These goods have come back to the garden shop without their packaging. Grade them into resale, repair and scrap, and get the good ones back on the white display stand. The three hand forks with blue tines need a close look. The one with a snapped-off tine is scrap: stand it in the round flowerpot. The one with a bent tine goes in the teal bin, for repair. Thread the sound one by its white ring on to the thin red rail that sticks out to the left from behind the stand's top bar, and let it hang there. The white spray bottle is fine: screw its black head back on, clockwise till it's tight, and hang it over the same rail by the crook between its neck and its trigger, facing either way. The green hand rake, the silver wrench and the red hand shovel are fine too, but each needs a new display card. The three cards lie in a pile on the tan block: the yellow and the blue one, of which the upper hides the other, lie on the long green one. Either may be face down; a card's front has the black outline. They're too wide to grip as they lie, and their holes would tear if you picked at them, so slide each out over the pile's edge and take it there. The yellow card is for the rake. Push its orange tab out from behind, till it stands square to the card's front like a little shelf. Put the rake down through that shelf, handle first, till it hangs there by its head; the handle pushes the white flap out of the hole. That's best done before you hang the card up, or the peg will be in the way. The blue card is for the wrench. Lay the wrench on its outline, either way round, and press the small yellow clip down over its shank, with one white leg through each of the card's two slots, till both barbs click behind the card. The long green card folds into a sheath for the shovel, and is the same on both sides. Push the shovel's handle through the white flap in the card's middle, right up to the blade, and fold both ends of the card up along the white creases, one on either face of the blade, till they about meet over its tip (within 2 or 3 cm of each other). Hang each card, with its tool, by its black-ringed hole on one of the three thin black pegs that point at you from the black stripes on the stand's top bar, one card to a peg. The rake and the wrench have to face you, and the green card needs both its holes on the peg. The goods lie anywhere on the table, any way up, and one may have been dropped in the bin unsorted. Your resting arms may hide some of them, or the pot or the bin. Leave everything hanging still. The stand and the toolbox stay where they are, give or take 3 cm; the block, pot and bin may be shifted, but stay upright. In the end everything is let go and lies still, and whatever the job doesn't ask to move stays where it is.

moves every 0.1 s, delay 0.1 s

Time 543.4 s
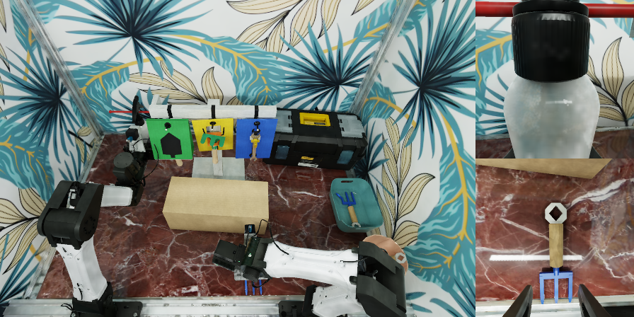C552 R513705307506596527600493504047 L420670419512488599599504489042

L500500500500500500523
L500500500500500500523
L500500500500499500516
hold
hold
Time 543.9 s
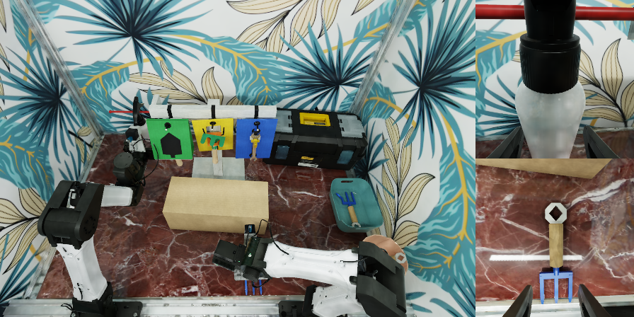C552 R513705307506596527600493504047 L420670419512487598599504488063

hold
hold
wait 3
L500503491
L499504482
L498505474
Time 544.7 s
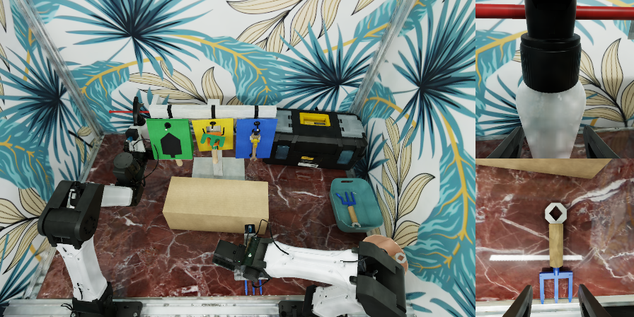C552 R513705307506596527600493504047 L420671419512488599599503488063

L498498472
L499485474504500500500
L500480480506500500500
L500482482505500500500
L500486484504500500500
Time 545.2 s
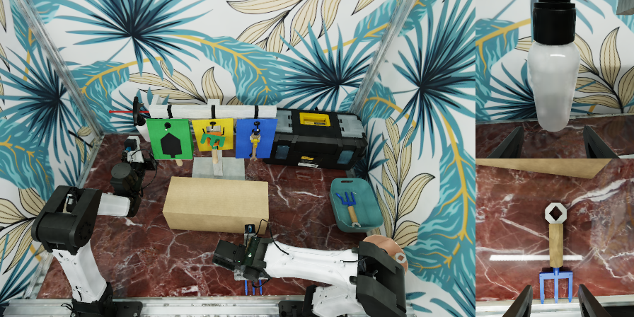C552 R513705307506596527600493504047 L419676411512492599599503489063

L500489484504500500500
L500488485504500500500
L500487485504500500500
L500487485504500500500
L500486487504500500500
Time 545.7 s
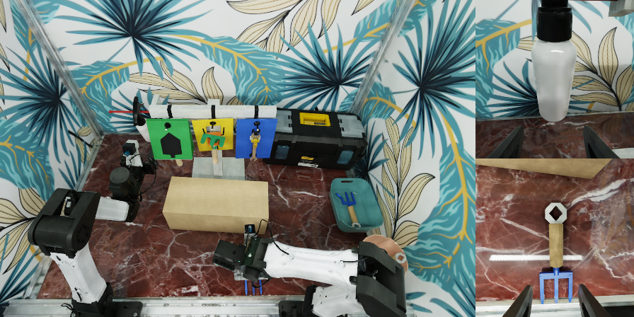C552 R513705307506596527600493504047 L419676407512492599599503489063

L501487490504500500500
L501487493504500500500
L501488494504500500500
L500488494503500500500
L500489494
